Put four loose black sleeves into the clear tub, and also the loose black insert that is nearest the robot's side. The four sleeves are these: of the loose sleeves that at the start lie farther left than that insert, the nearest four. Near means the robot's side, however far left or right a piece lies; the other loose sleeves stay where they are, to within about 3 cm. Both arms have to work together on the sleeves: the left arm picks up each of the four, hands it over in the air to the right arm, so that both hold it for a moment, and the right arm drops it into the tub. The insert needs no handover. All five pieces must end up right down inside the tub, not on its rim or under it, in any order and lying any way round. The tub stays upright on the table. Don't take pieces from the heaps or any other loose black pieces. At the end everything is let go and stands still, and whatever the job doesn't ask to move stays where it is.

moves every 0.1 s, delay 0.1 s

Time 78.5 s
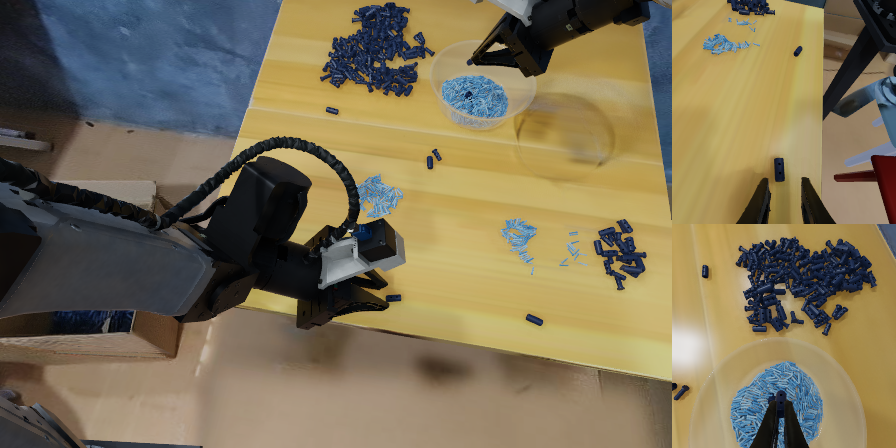C564 R546620373443577527543500590007 L511634293583556494501489401024

R503505495 L501497502
R503504495 L502496502
R503505495 L501497502
R503504495 L501497501
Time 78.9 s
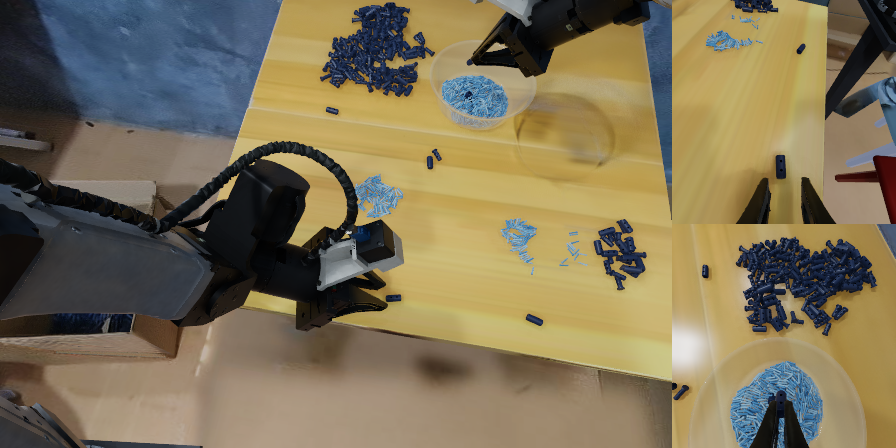C564 R546620373443577527543500590007 L511634293583556496502489401024

R503504495 L501497501
R503510495 L502498501
R503515495 L503498501
R503518495 L503499501
R503518495 L503499500
R503516497 L503500501
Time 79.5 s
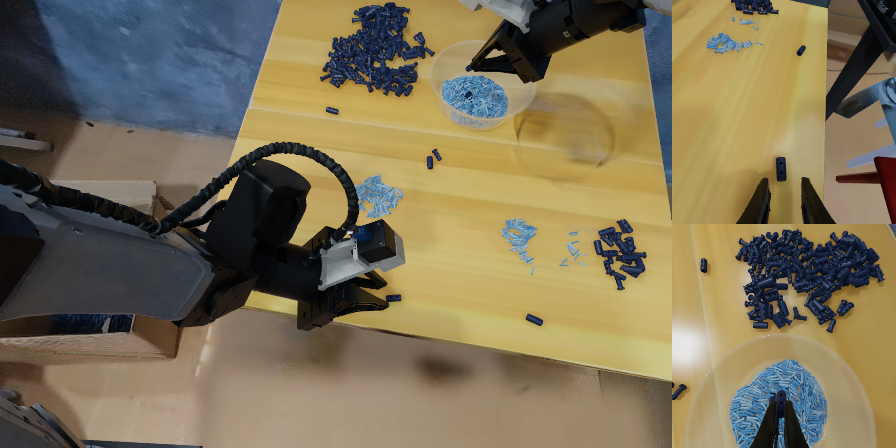C564 R546624372443578526543502590007 L511633293583556496502490401024

R503513498 L503500501500499500500
R502511499 L502501501
R502511498
R502512497
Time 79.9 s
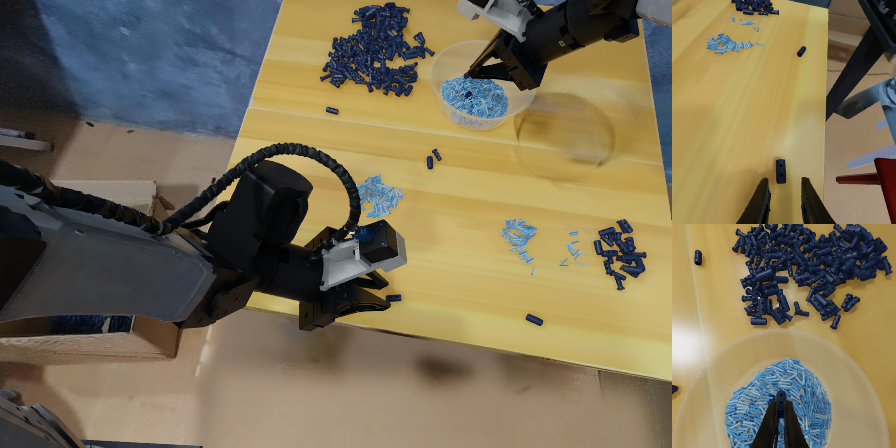C564 R546626372443578526543501590007 L512633293583556496503489401024

R503510496499500501514
R503508496499500501512
R502506497499500501508
R502502498
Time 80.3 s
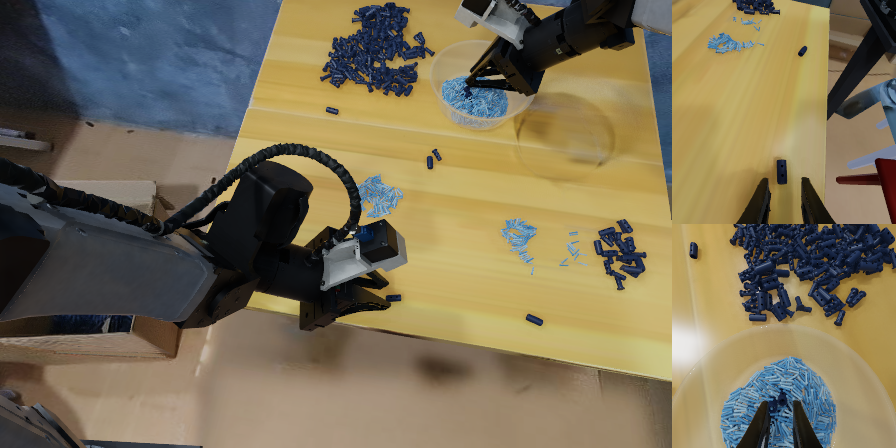C564 R546629372443578526543501590019 L512634293583556497503489401024

R502501498
R502502497
R502502496
R502502496
R502502496
R502502496
R502502496
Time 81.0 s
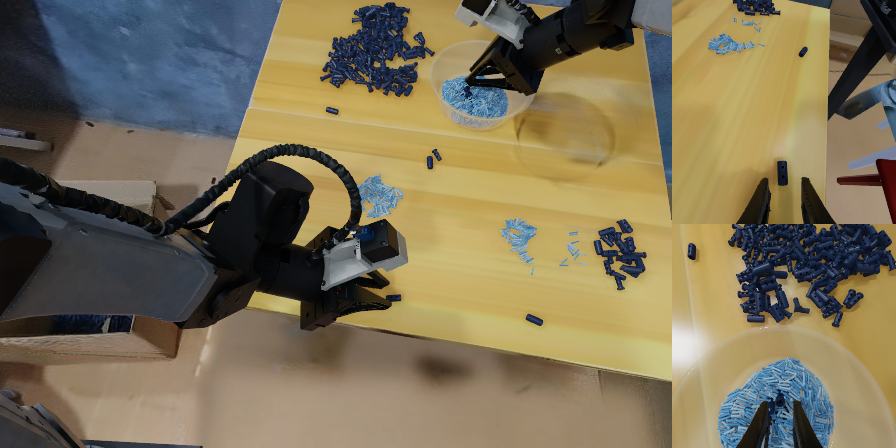C564 R546629372443578526543501590019 L512634293583556497503490401024

R501501497
R500499498
R500499498
R499499498
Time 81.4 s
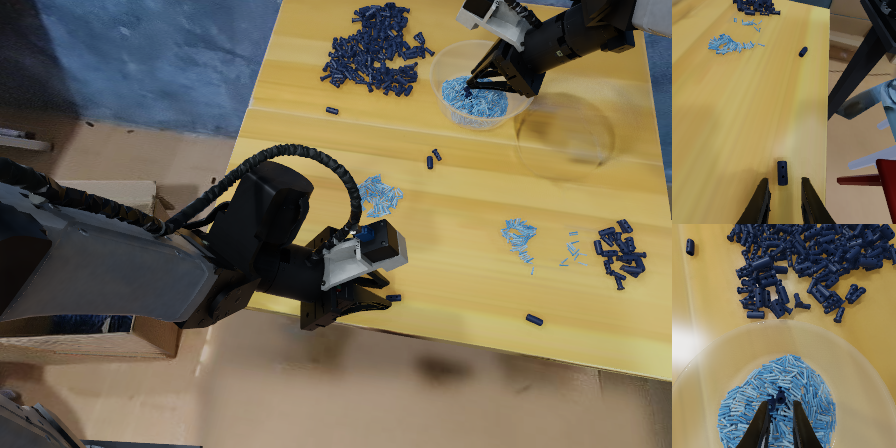C564 R547629372443578526543501590019 L512634293583556497503490401024

R499499498
R500499498
R500499498
R500498498
R499499498
R499499498
R499499498
R499499498 L501503501502499502500
R499499498 L502506502504498504500
R499499498 L502507502505498505500
R499499498 L501508504506497506500
R499499498 L501508505507496507500
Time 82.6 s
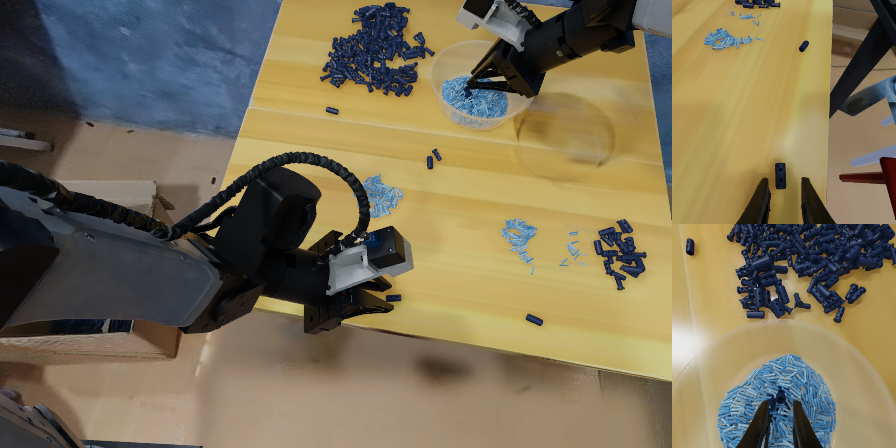C564 R547629371443578526543502590019 L513636293580560500505494400024

R500498498 L501507505506497506500
R500498499 L500505504506497505500
R500498499 L499502504504498503500
R500497500 L498502503502499502500
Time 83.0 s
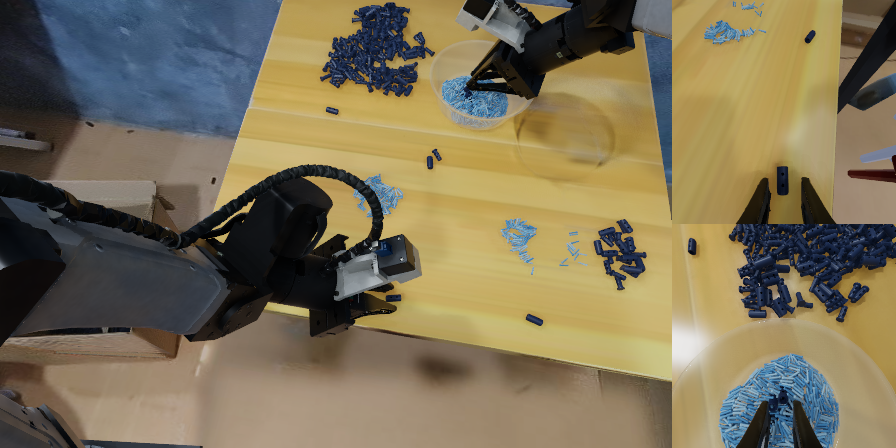C564 R547630371442578525543502590019 L514637293578562504506498400024

R500497500 L498502502
R500497500 L498502502
R500497500 L498502502
R500497500 L498502502
R500497500 L498501502
R500497500 L498502502
R500497500 L498502501
R500497500 L498502501
R500497500 L498501502
R500497500 L498501501
R500497500 L498502501
R500497500 L498501501
R500497500 L498501501
R499491500 L499501501500500501495
R499484500 L500500500500500500495
R496471499501499502500 L500500500500500500490
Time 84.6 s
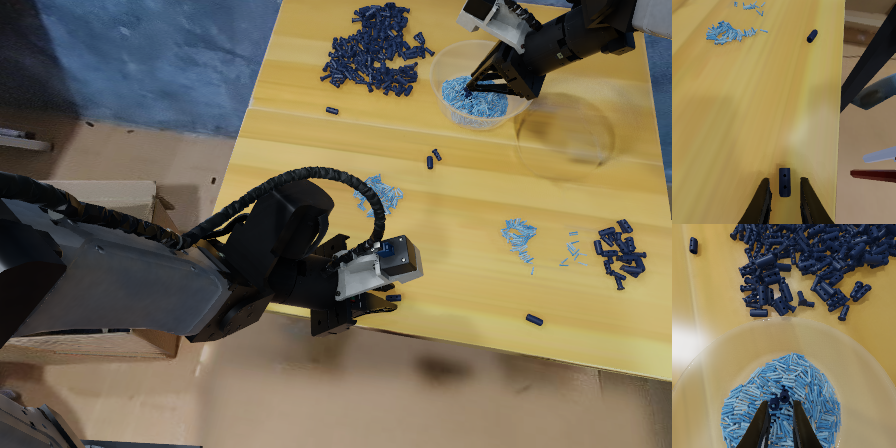C564 R547630370442578524543503590019 L514637294578562504506499400020

R493457499503498504500 L500500499500500500490
R485447494505495510500 L500500499500500500491
R479442490507492515500 L500500499500500500494
R480450491507493514500 L500500498499501500495
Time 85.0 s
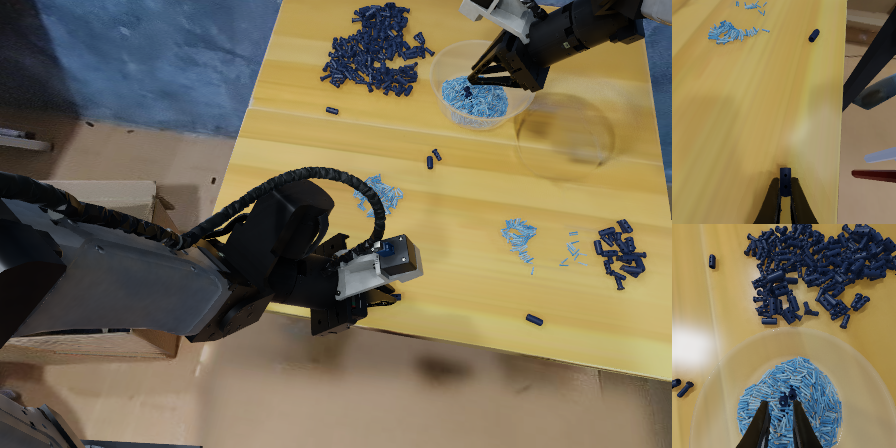C564 R544619369435573523539506592019 L514637294578563505507499400007

R474460485507491516500 L500500498499501500495
R468469481506490518500 L500500498499501500495
R472476485505492515500 L500500498499501500495
R467474486507492517500 L500497498499501500505
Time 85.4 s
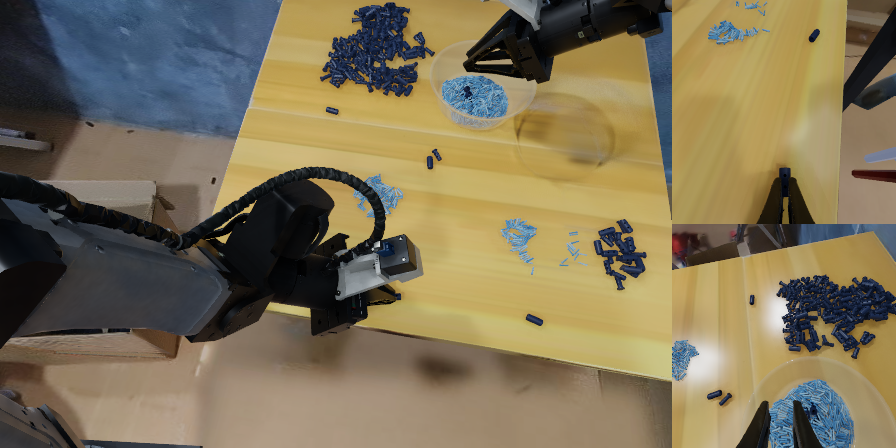C564 R540614364425563520532509594019 L514637294578563505507499400007

R459471484509491519500 L500495499
R464474485508492516500 L500495499
R462474487509492517500 L499488500
R461475488509492518500 L498481501
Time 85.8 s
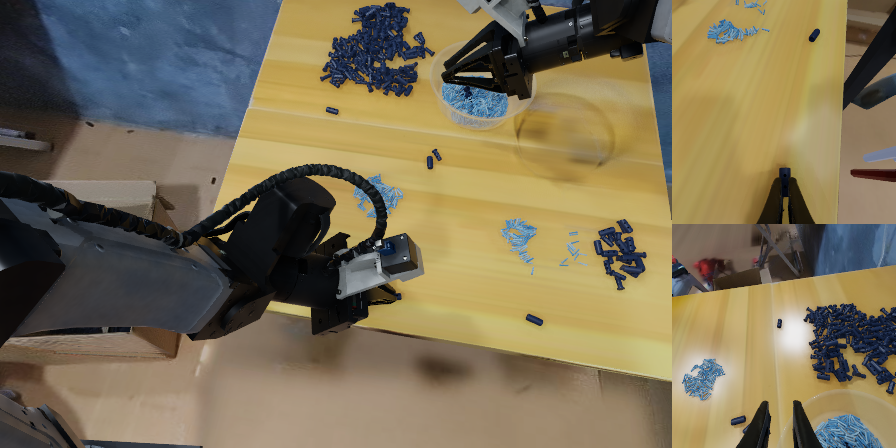C564 R530612359416551516524509597019 L514637294577563504507498400007

R461480486508492519500 L494470509501501497500
R459480487509492519500 L493459517502503493500
R463480491509493517500 L489457526502503491500
R469478494509494515500 L486460528501505490500
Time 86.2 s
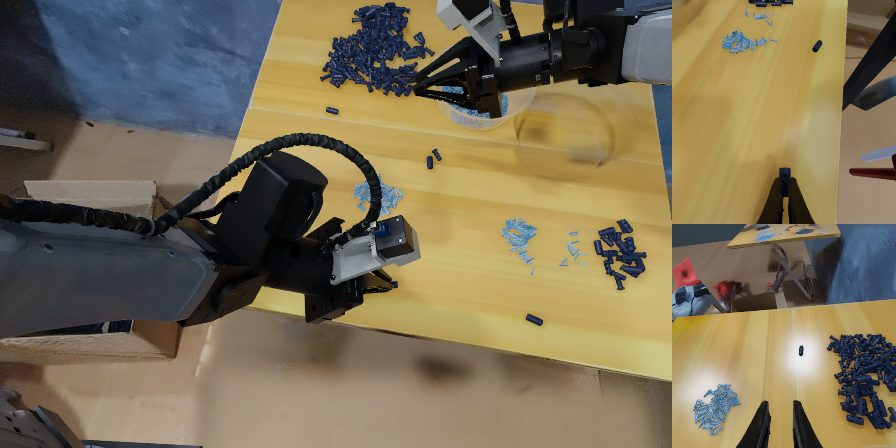C564 R520613353408537511516510598019 L511628299579561505508499400007

R473479496508495514500 L485465525500507491500
R476485496507495512500 L485468524500508490500
R476491495505495511500 L485471525500509490500
R476495495504495510500 L484477524499509490500
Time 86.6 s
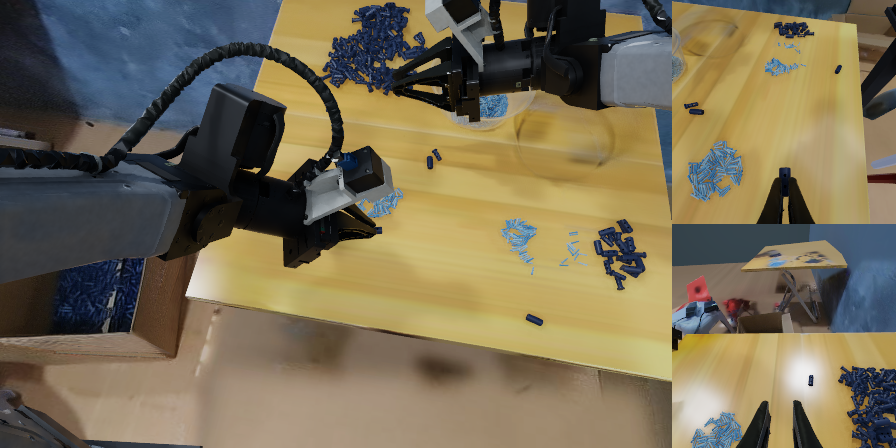C564 R514608352404525509510504599019 L506619312583555505506500400007

R477502495503496509500 L483482525498509491500
R478508495501497507500 L483483525498509490500
R479508496501497506500 L484482526498508490500
R478507497501498505500 L484483527498508489500
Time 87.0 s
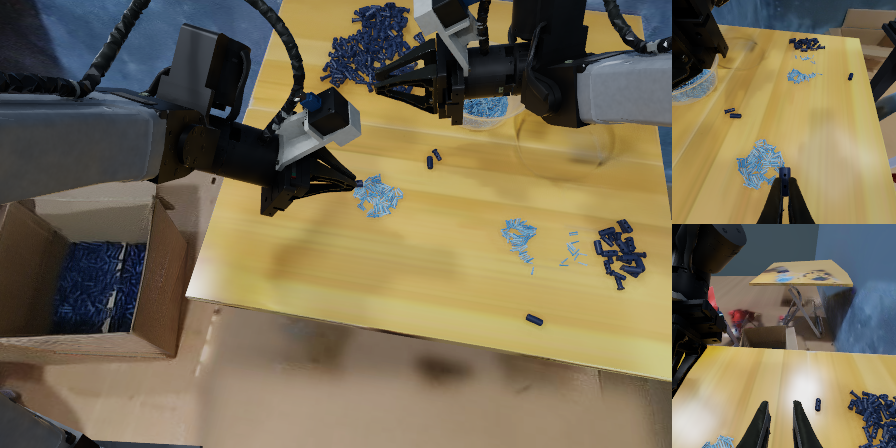C564 R508609351402517505506502600019 L500614326587549502502500400007

R477507497501499503500 L484484527498508489500
R479507498 L486486523498507490500
R482507500 L486488523498506492500
R486507503 L488489522497505493500
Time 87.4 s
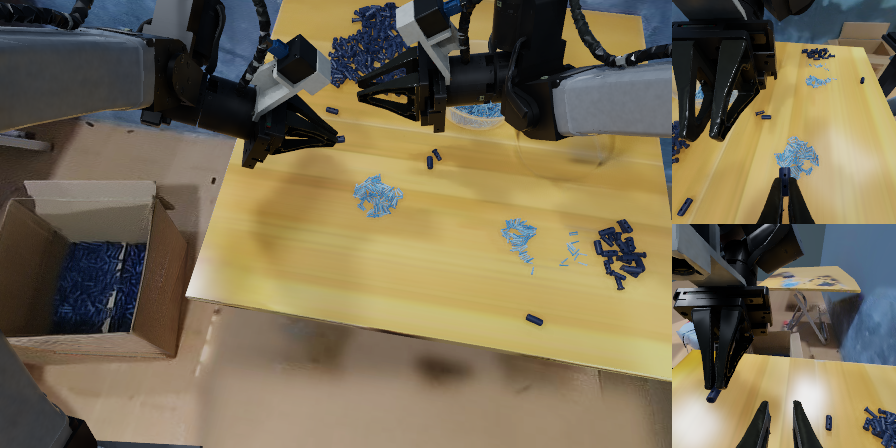C564 R503610349401515502502502600019 L495611338590543498498501400007

R489506505 L490490520497504494500
R491505506500503500500 L491492516497503495500
R491503506501503500500 L494494511496502496500
R492503506501503500500 L496494510496502496500
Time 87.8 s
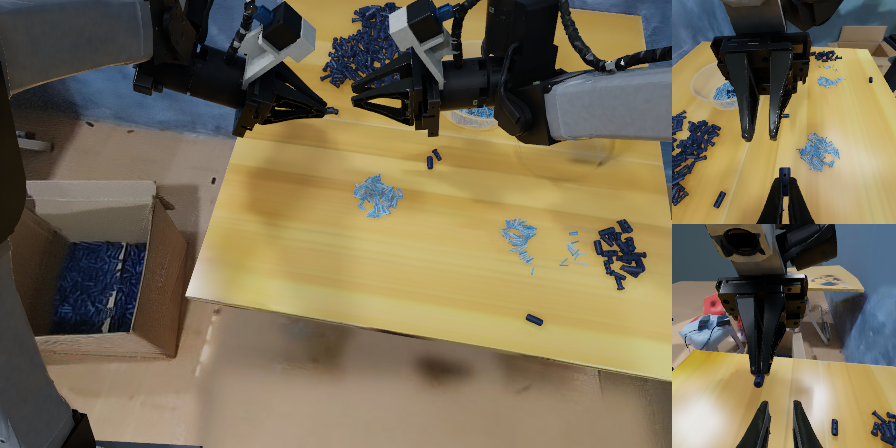C564 R503611348401515502502503600019 L493611345590543497496501400007

R492503506501503500500 L496495508497502496500
R492503506501503500500 L498496506497501496500
R492503506501503500500 L499497504497501496500
R492503506501503500500 L501497504497501496500
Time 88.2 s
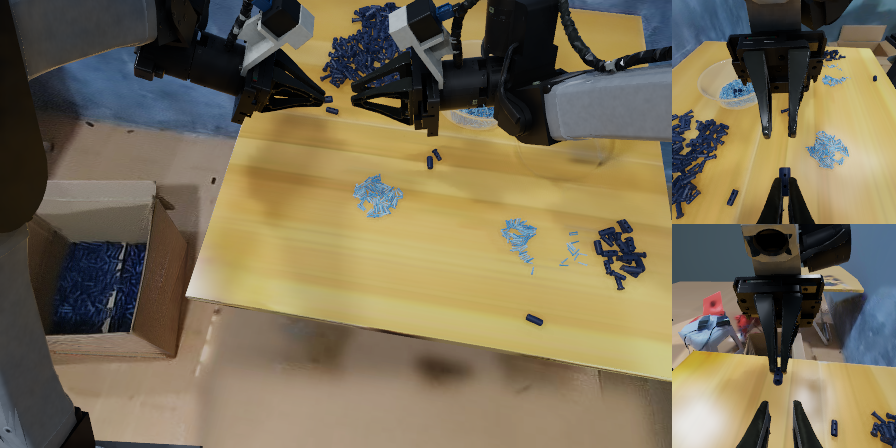C564 R503610349401515502503503600019 L493611348590543496495500400007

R492503506 L502496506497501496500
R492504506 L502496504497501496500
R493503505 L503496501497501496500
R495500505 L504497498498501496500
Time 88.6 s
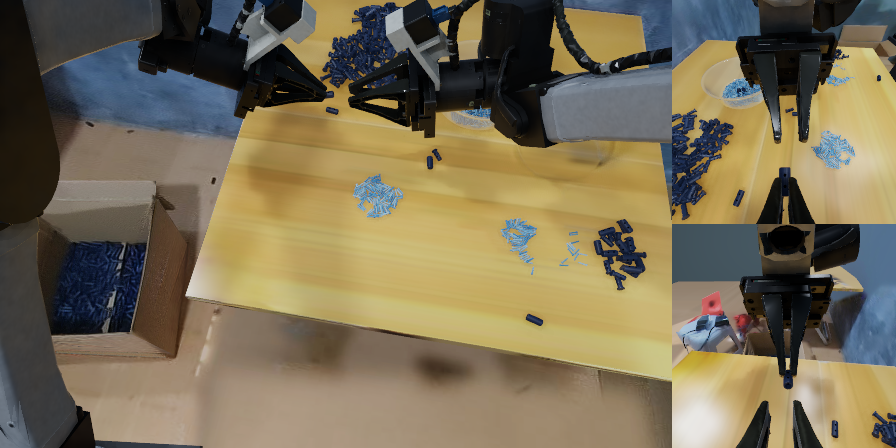C564 R502612349401515503503503600019 L493611350590543496495500400007

R496499505 L504496498498500496500
R496499505 L502496498498500496500
R496499505 L502497498497500496500
R496499505 L501497496497501496500
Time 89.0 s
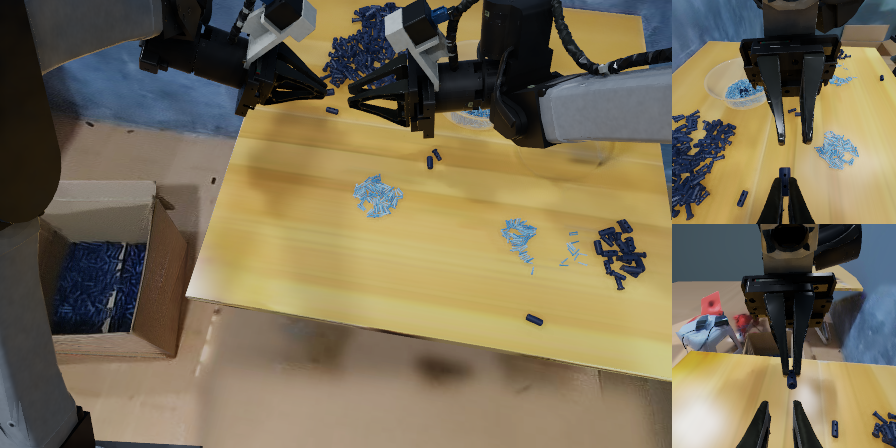C564 R502611349401515503503503600019 L493611351590542497496501400007

R496499505 L501497496496501496500
R496499504 L501497496496501496500
R496500504 L501497496496500496500
R497501502 L502497496497500496500
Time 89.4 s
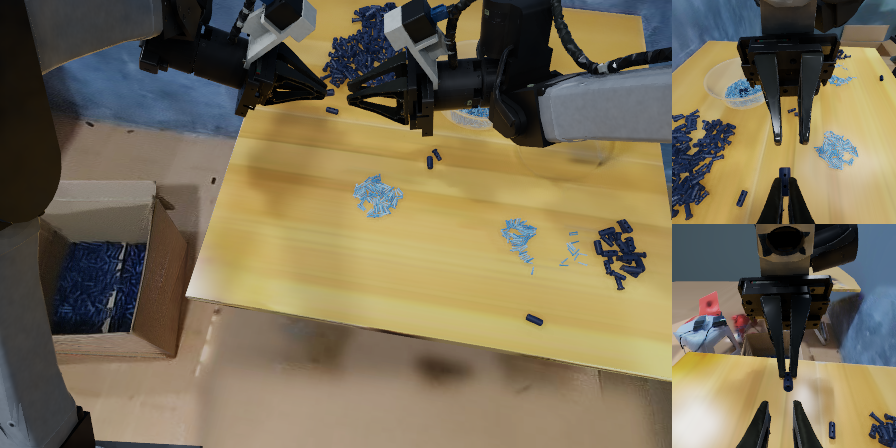C564 R501611349401515504504502600019 L493611351590543496496501400007

R498501502 L501497496497500496500
R498501501 L501497496497501496500
R498501501 L501496495497501496500
L501496495497501496500
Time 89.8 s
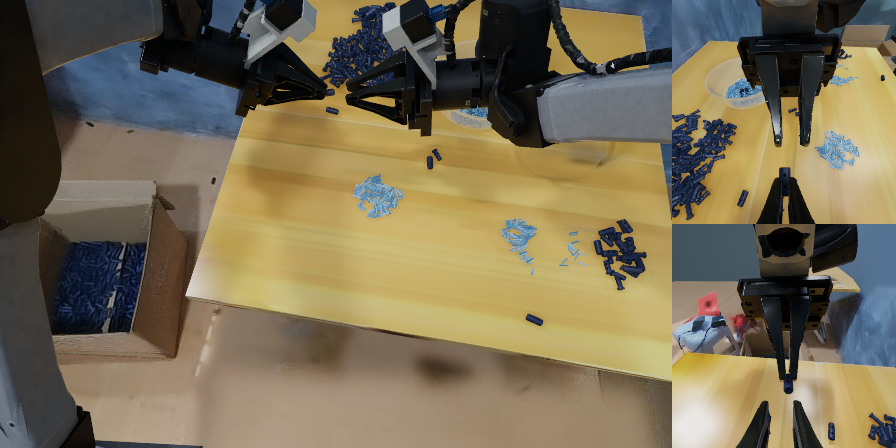C564 R501611350401515505505502600019 L493611351590542497496501400007

L501496495496501496500
L501496495496501496500
L501496496496501496500
L501496496497501496500
L502496496497501496500
L502496497497501496500
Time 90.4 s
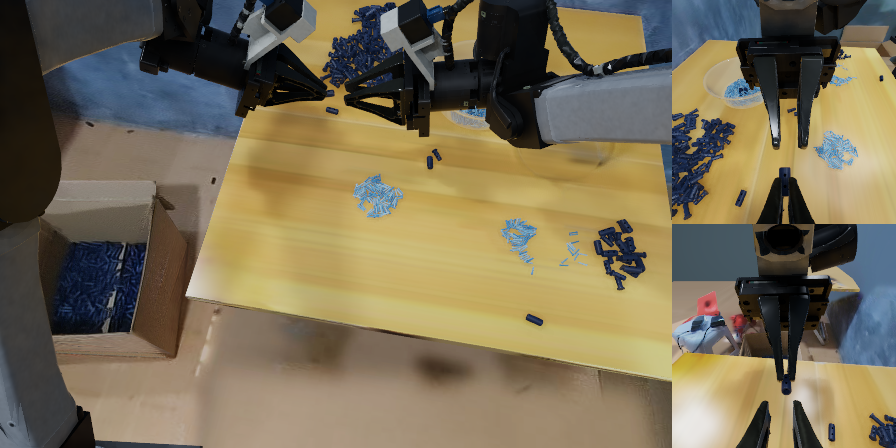C564 R501611350401515505505502600019 L493612351590543496496500400007

L501496497497501496500
L502496497497501496500
L501496497497501496500
R498500500 L502496497497501496500
R496501501 L501496497497501496500
R493502502 L502495497498501496500
R492503501 L502496497498501496500
R494502501 L502495497498501496500
R495501500 L502496497498501496500
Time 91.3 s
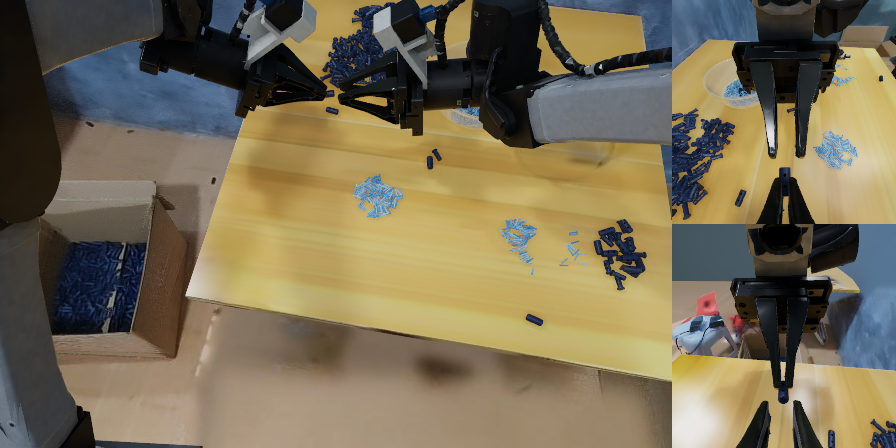C564 R498612350401515504505502600019 L493612351590543496496500400007

R495500501 L502496497498501496500
R495500501 L502496497498501496500
R496501501 L501496497498501496500
R497501500 L501496497498501496500
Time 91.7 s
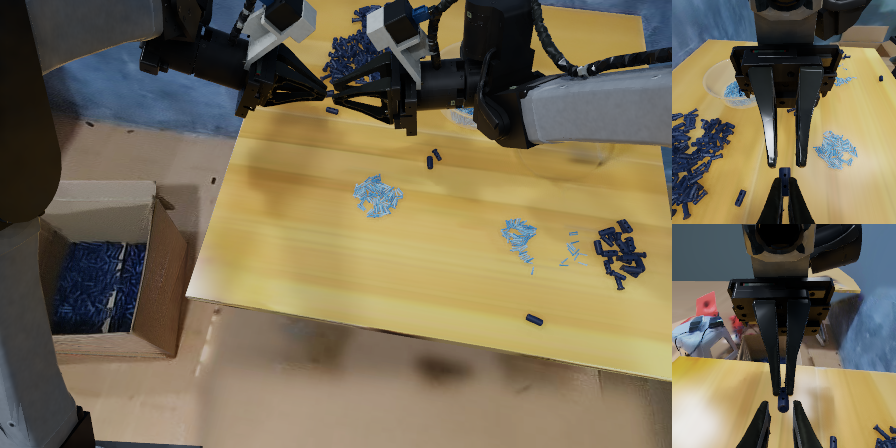C564 R497612350401515505505502600019 L494611351591542496496500400007

L501496497498501496500
L501497497498500497500
L501497498498500497500
L501498498498500497500
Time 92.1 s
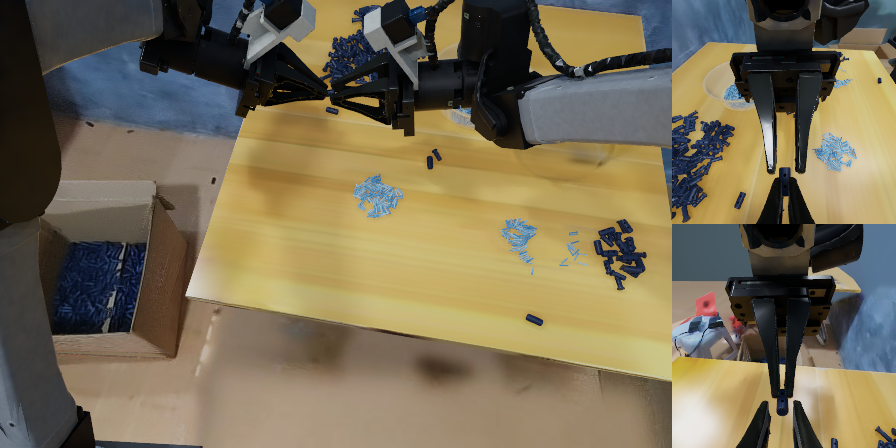C564 R496612351401515505505502600019 L494611351591541496496500400007

L501498497497500497500
L501498496497500497500
L500498496497500497500
L500498496497501498500
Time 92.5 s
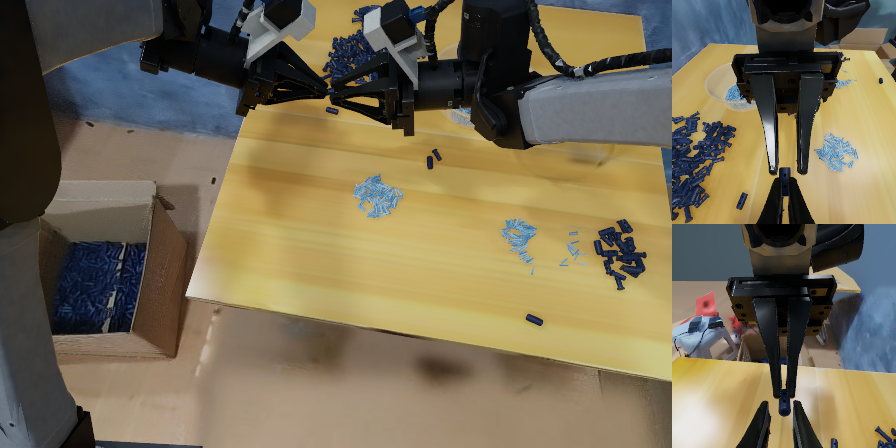C564 R496612351401515505505502600019 L494611351591541496496501400007

L500498496497501498500
L500498496497500498500
L501498498498500498500
L501498498498500497500
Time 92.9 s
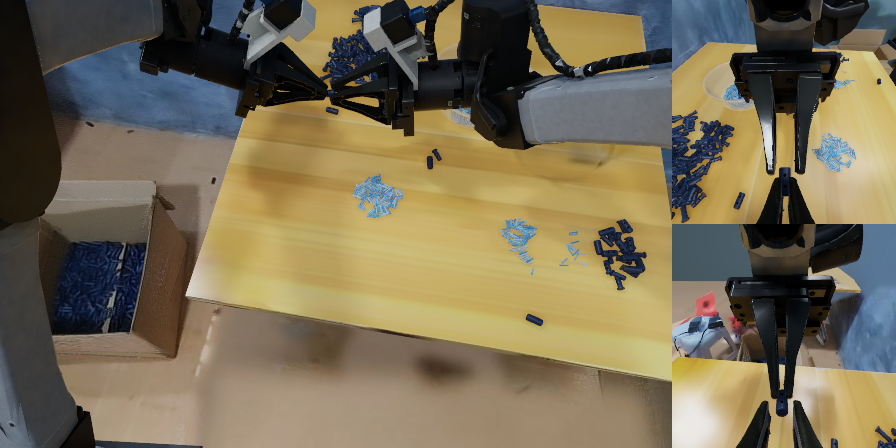C564 R496612351401515505505502600019 L494611351591541496496500400007

L500498498498500498500
L500498497498501498500
L501498497498501498500
L500498497498500498500
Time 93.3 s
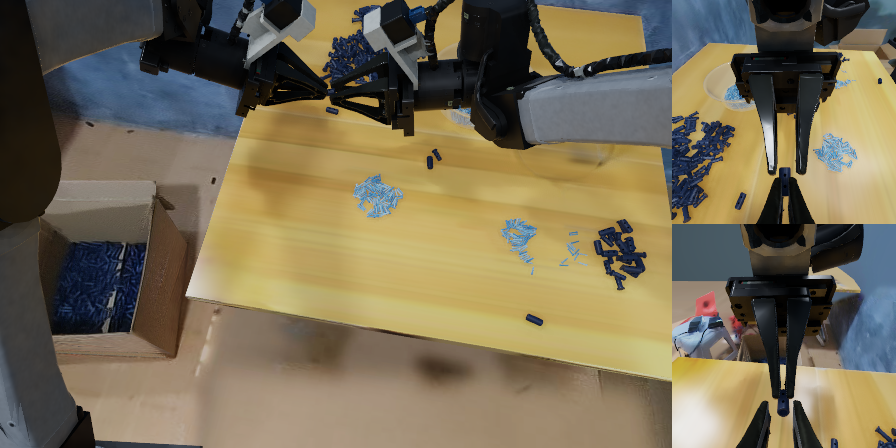C564 R496612351401515505505502600019 L494611351591541496496500400007

L501498498498500497500
L501498498498500498500
L500498497498501498500
L500498497498501498500
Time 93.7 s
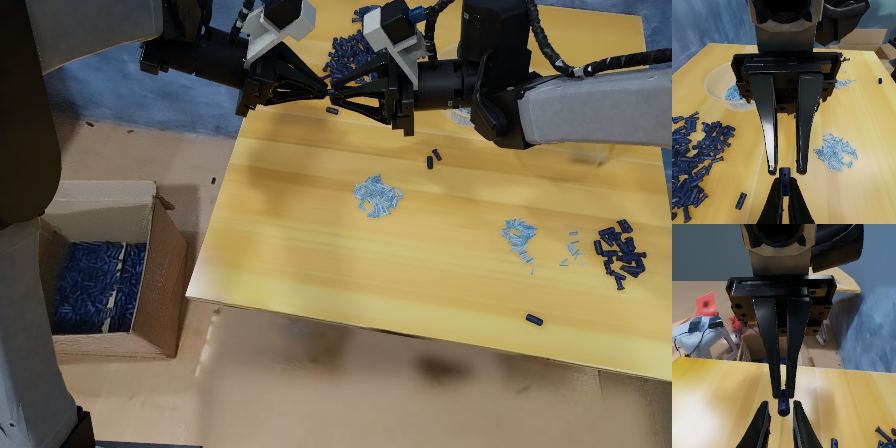C564 R496612351401515505505502600019 L494611351591541496496500400007

L500498497498500498500
R501500500500500500495 L501498498498500498500
R500500500500500500495 L500498498498500497500
R500500500500500500492 L500498497498500498500
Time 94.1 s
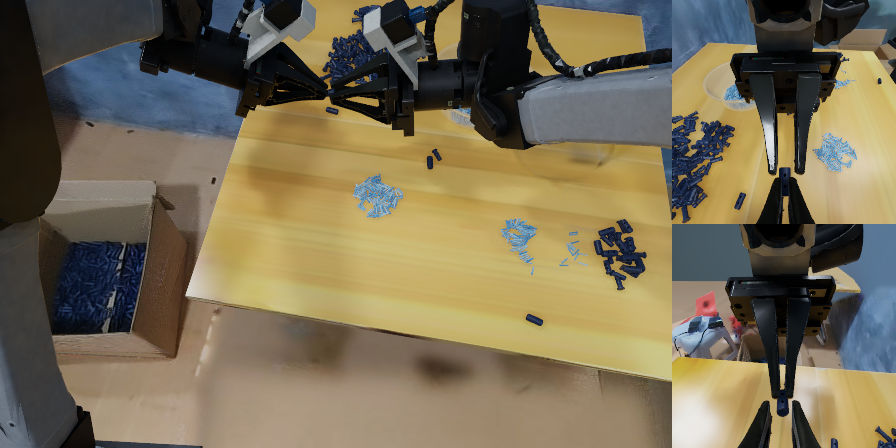C564 R496612351401515505505502600015 L494611351591541496496500400007

R500500500500500500493 L501498497498500498500
R500500500500500500495 L501498497498501498500
R500500499499499500495 L500498497498500498500
R500500499499499500495 L500498497498500498500
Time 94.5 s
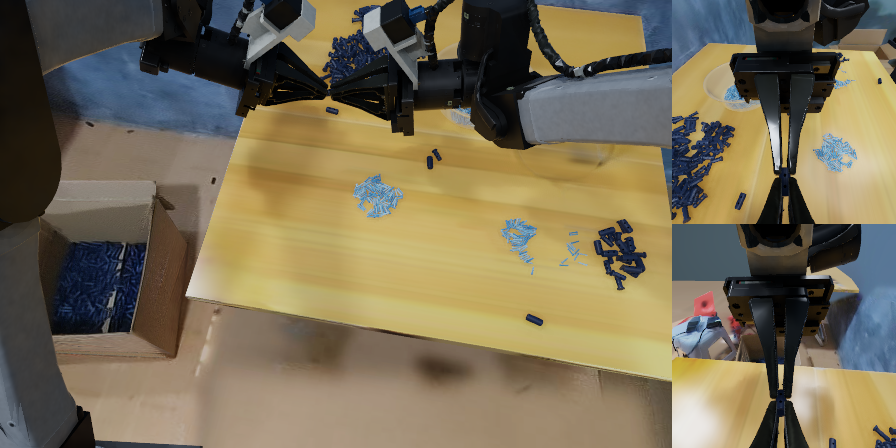C564 R496612351401515505506502600007 L494611351591541496496500400007

R500500499499499500495 L500498497498500498500
R500500499499499500505 L500498497498500498500
L500498497498500498500
L500498497498500498500
L501498497498500498500
L501498497498501498500
L501498497498501498500
L501498497
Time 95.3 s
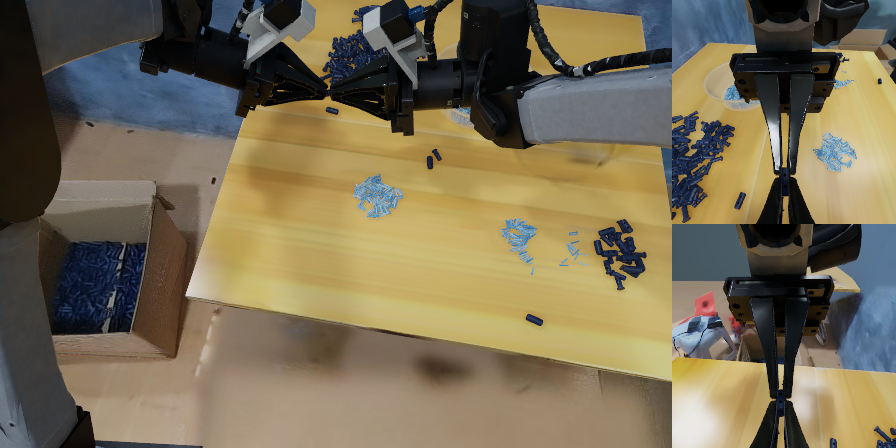C564 R496612351401515505505502600007 L494611351591541496496500400007

L501498497498500498500
L501498498
L501498498
L501498498
L501498498
L501498498
L501498498499501498514
L501497498499501498511
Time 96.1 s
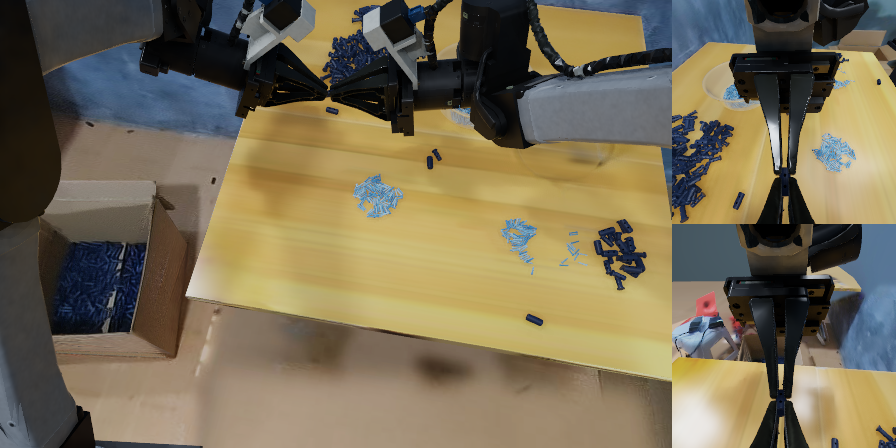C564 R496612350401515504505503600007 L494611350591540496496499400014

L500498498499501498507
hold
hold
hold
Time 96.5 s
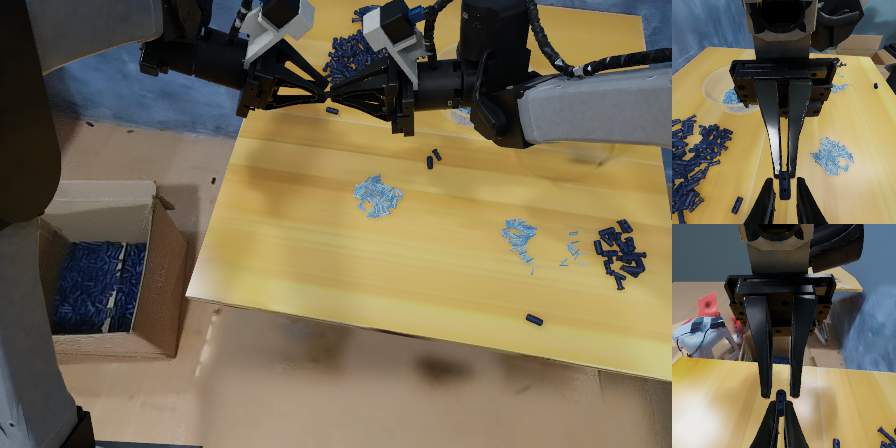C564 R496612350401515504504503600007 L494610350592539495495499400018

hold
hold
R507499501 L497500500
R514498501 L494498501
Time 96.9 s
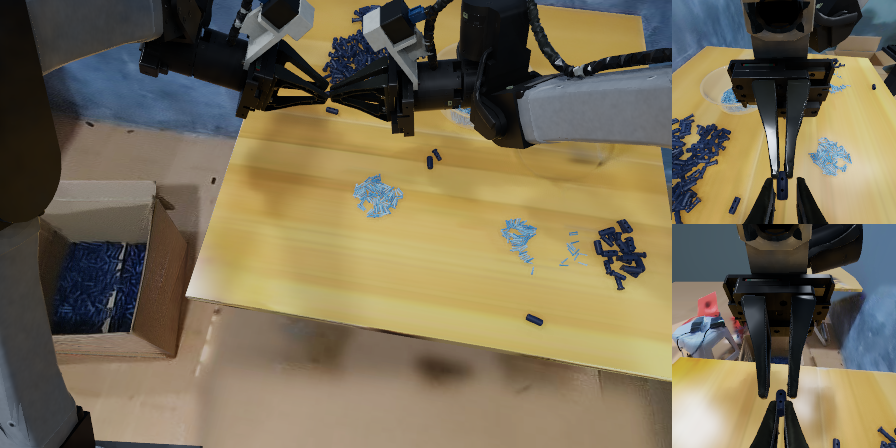C564 R496612350401515504504503600007 L494610350592539494495498400018

R520497502500502497500 L488495502
R524497501499503494500 L483492503
R532495503498505490500 L478490504
R535489504499506488500 L476490502
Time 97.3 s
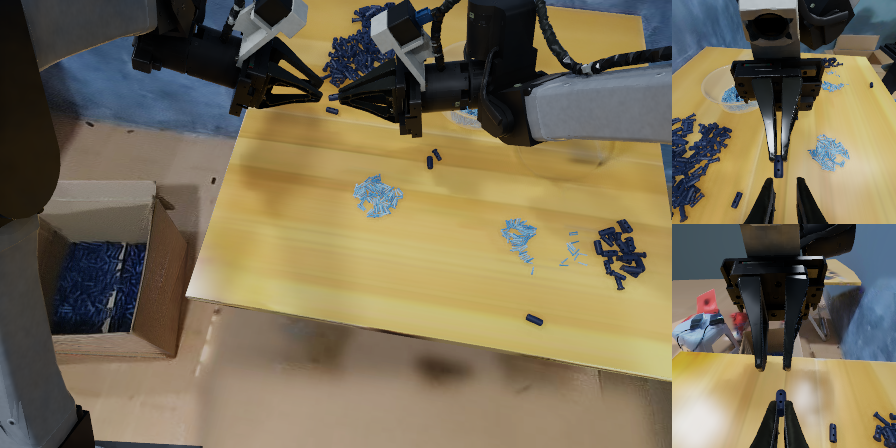C564 R502614352402521506507506600007 L489608351592539495495499400018

R538487507499508486500 L480492500
R540490509498509484500 L485494498
R542493511498509482500 L490496497
R543494512497509481500 L493497498
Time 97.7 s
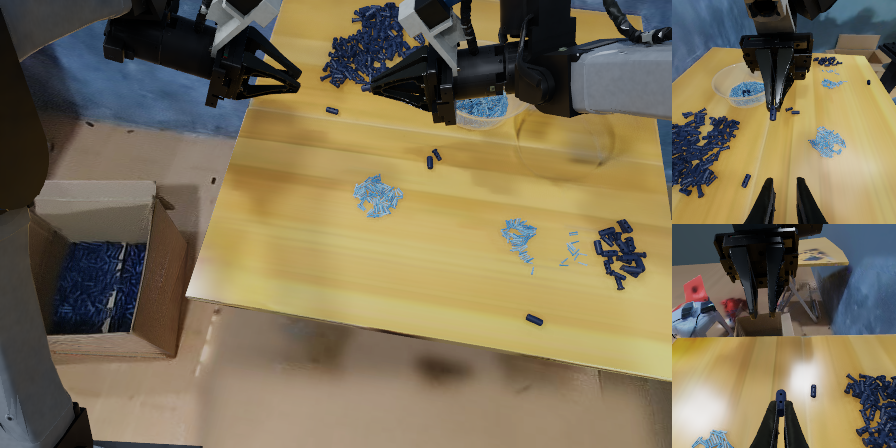C564 R512613355406532512515507599007 L485607351592539495495499400018

R546495512497509479500 L495498499
R548495512496510478500 L496498501
R538496506497507483500 L496499501
R539498506496507482500 L497499502
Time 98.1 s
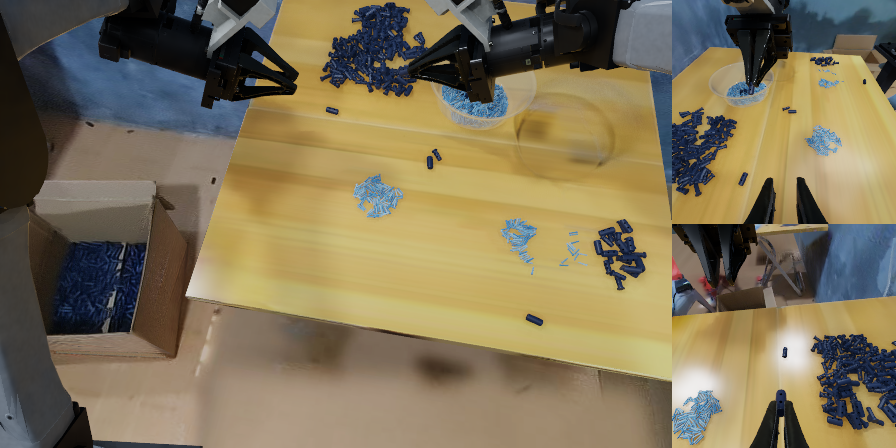C564 R524612361415549519526506596007 L485607350592539494494499400018

R541501507495507481500 L497498502
R537499508496507483500 L497499502
R541509509495508482500 L497499502
R541522506492508481500 L497498502
